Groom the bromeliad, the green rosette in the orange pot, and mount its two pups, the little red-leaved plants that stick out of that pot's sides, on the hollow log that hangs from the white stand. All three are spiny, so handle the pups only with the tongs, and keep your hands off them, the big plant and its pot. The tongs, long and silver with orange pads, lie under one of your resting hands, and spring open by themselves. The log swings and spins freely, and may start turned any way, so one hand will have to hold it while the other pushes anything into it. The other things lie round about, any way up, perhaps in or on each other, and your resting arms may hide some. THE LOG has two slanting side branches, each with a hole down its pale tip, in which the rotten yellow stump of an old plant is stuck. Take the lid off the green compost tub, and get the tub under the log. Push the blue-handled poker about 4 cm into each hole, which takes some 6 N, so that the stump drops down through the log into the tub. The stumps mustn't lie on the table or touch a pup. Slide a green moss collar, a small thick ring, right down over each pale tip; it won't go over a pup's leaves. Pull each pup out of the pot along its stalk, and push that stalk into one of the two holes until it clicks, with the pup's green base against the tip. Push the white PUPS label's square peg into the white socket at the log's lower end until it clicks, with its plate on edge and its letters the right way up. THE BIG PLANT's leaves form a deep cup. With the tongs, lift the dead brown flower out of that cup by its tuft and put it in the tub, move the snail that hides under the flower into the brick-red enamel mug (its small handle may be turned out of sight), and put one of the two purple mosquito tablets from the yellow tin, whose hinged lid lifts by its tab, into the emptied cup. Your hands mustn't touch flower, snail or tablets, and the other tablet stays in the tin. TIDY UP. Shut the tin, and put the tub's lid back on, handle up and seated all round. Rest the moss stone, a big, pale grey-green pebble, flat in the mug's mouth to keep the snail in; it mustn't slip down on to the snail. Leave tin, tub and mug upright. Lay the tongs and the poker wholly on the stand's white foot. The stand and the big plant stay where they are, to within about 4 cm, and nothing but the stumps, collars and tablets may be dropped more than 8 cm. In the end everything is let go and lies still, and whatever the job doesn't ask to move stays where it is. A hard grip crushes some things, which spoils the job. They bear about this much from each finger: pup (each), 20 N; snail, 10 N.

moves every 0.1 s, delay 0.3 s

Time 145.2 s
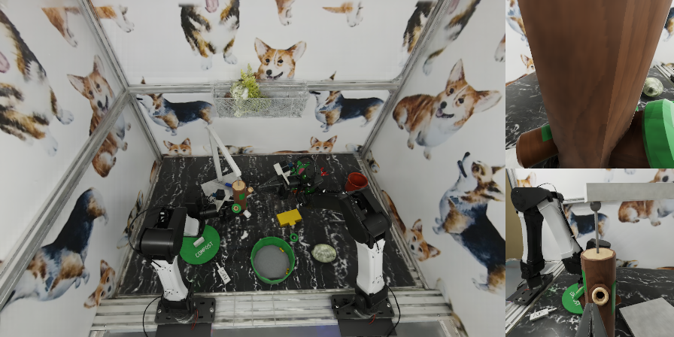C548 R511659368404492475474505597000 L495687366596507526526500404051

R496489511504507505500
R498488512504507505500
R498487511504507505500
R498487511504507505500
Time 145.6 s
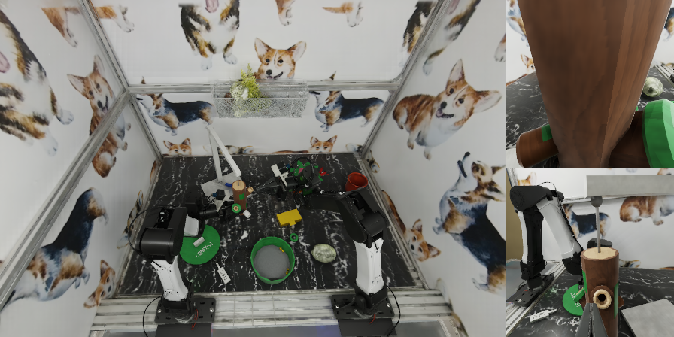C548 R509660367404492474473505596000 L495687366596507526526500404051

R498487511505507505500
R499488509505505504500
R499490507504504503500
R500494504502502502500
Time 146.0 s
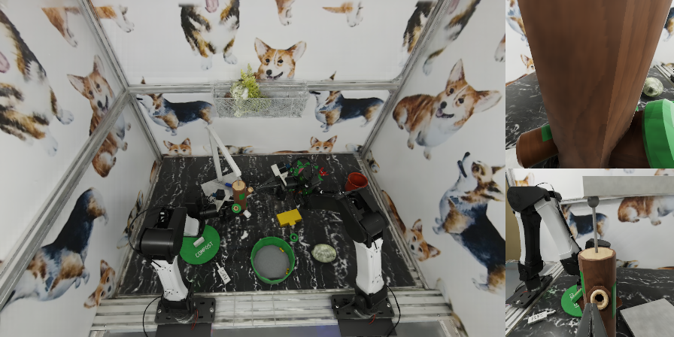C548 R509659368403491476475505597000 L495687366596507526526500404051

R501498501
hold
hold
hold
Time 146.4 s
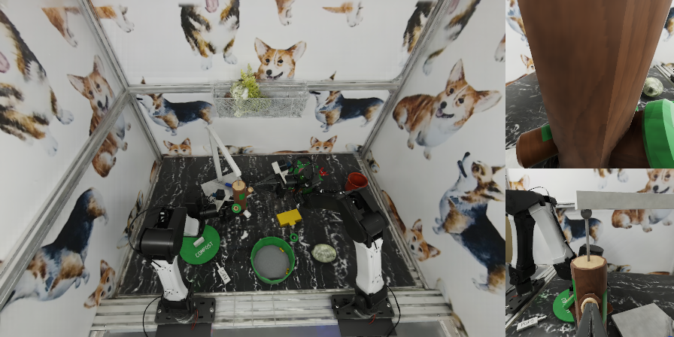C548 R508657370403489479479501598000 L495687366596507526526500404051

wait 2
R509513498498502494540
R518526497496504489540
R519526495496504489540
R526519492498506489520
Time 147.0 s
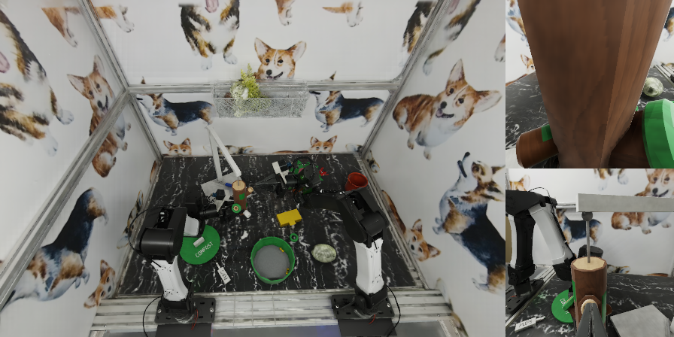C548 R508657370403488480479500598008 L495687366596507526526500404051

R530515488499506489511
R533518483498508486500
R534521484498509485500
R533526483497511482500
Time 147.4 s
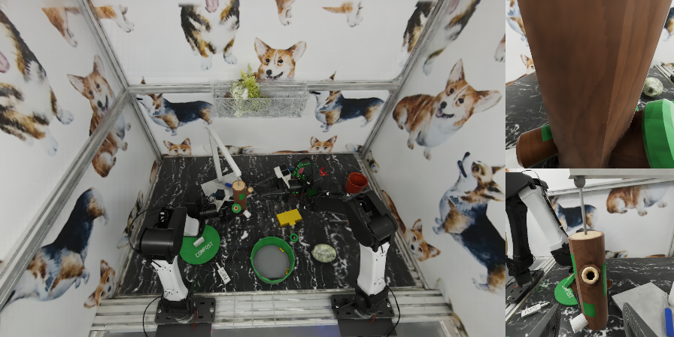C548 R514665369401498485485508599057 L495687366596507526526500404051

R534533482496512480500
R534536480495512479500
R534536479495513478500
R534537478495513478500
